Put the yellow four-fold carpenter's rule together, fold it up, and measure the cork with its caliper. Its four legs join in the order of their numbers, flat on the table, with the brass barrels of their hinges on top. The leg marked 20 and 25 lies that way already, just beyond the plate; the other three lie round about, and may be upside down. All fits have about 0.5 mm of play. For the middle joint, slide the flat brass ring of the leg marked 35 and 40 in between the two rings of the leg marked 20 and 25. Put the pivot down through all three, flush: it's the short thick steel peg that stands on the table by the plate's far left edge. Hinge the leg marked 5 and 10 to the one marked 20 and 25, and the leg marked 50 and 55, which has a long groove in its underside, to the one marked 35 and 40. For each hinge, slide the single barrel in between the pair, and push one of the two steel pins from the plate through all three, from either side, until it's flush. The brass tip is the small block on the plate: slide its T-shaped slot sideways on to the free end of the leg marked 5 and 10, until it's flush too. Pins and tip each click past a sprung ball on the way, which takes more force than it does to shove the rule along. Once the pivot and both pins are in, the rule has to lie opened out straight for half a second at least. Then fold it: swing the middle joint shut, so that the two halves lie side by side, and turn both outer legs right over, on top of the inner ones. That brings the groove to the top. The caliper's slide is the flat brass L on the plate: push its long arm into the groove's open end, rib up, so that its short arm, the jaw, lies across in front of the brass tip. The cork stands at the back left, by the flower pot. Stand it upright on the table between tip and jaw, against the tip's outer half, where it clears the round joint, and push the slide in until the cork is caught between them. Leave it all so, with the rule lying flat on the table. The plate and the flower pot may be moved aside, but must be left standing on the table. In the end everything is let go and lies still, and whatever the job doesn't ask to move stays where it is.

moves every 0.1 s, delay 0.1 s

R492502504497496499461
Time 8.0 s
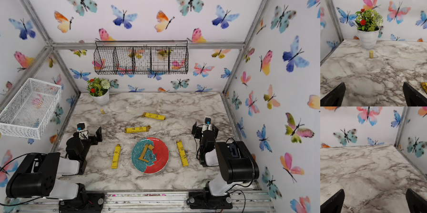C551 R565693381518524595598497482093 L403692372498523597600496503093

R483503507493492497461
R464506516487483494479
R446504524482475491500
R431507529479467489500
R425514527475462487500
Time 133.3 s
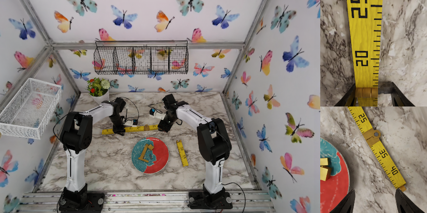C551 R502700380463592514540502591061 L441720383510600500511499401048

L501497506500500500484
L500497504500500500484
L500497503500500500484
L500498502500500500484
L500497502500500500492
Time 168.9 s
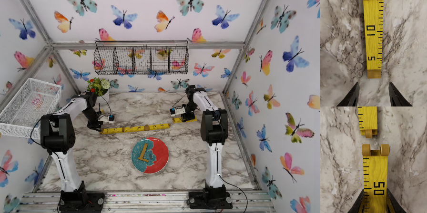C551 R537710398477597498489500599030 L409708382510599499507498400048

R495513495495497506500
R495504495497499505500
R495498496498500505500
R495498495497500505500
R495498493497500505500
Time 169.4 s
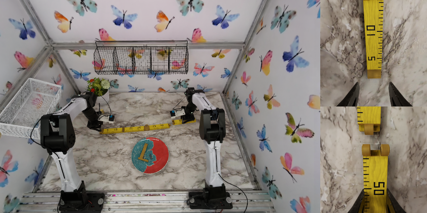C551 R537714398477597496485501599030 L409708382510599499507498400048

R495498493497500505500
R495498493497500505500
R496497494497500504500
R498497495497501503500
R499498495497500502500
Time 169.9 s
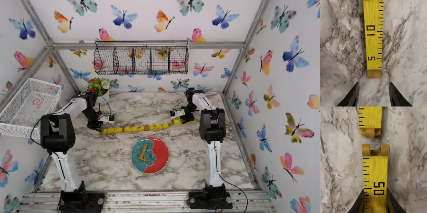C551 R536714397473596494485502599030 L409708382510599499507498400048

R500498497
hold
hold
R500499503
R500500503
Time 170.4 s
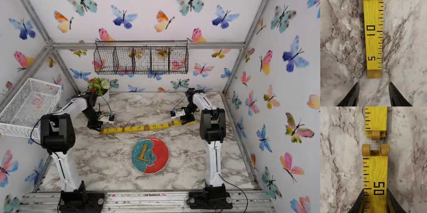C551 R536713396472596492485504599030 L409708382510599499507498400048

R500501502
R500503500
R500502500
hold
hold
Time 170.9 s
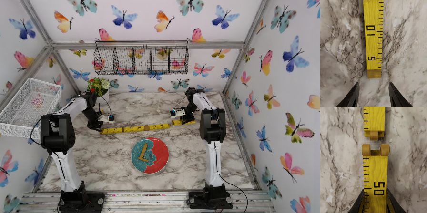C551 R536713397472596492485504599030 L409708382510599499507498400048

hold
R500504500
R499508499
R499510499501501500500
R499513498
R499513497
R498510499
R498506501
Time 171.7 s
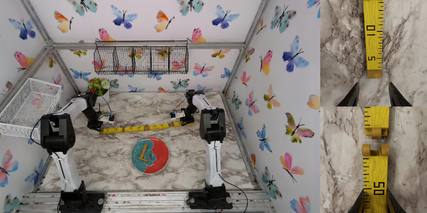C551 R536717396472596492485504599030 L409708382510599499507498400048

R498503501
R499501501
R498501501
R498501501
R498501500
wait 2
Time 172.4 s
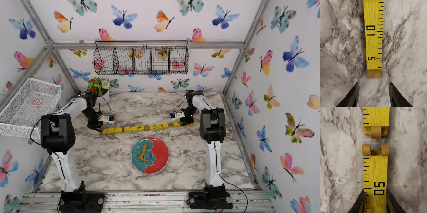C551 R536718396472596493485503599030 L409708382510599499507498400048

hold
hold
hold
hold
R498498499
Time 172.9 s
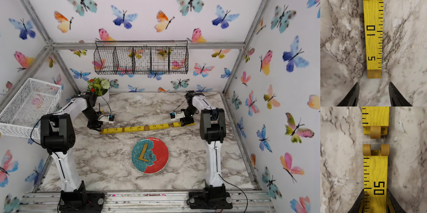C551 R535718396472596494486502599030 L409708382510599499507498400048

R496497498
R496497498
R497497498
R497497498
R497497498
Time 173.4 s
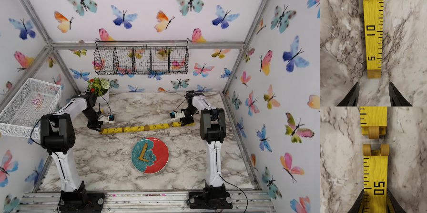C551 R535718396472596494487502599030 L409708382510599499507498400048

R497497498
R497497497
R497497497
R497497497
R498497498
R499497498
R501497499
R502497500
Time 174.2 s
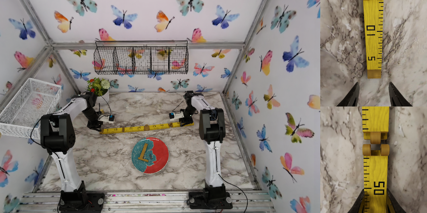C551 R534718395472596493486503599030 L409708382510599499507498400048

R503497500
R502497500
R502497501
R502497502
R502498502
R501498502
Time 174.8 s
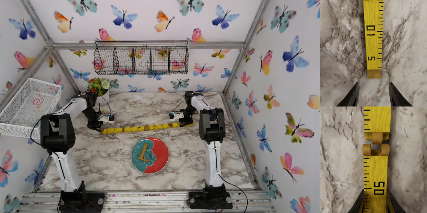C551 R534718395472596492486504599030 L409708382510599499507498400048

R500498502
R500498502
hold
hold
hold
R500499501
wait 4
R497499500
R495500500
R495500500
R497500500
R497501500
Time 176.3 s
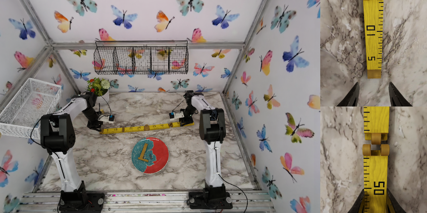C551 R534717395472596493486503599030 L409708382510599499507498400048

R497501500
R497501500
R497501500
R497501500
hold
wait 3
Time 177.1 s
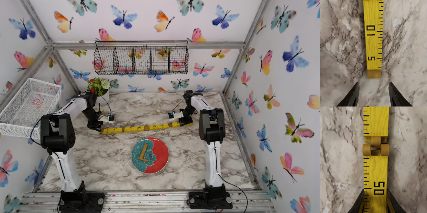C551 R533717395472596494486503599030 L409708382510599499507498400048

R498502499499501500509
R496503499
R495504499
R493504499
R492503499
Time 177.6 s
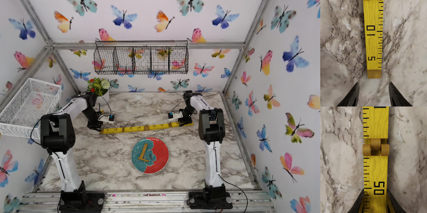C551 R532718395472596494487503599030 L409708382510599499507498400048

R494503499
R495503499
R496502499
R496503498
R497503498
